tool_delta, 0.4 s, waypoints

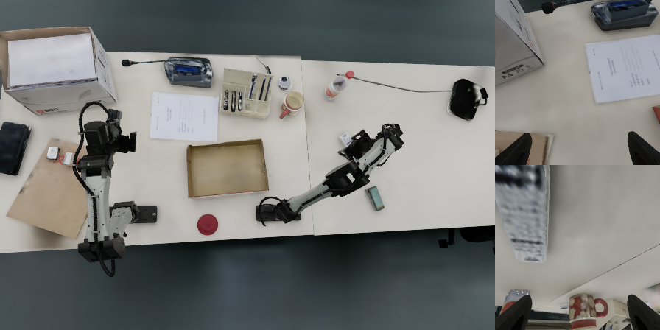R 609 1226 286, -29 94 20, -71 -8 -70, 93. L -307 1106 284, 10 77 63, 99 0 -16, 94. Camera 1331, 13 98 15, 99 -14 0

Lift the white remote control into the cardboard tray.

R550460502512506512501 L501500500500499501501
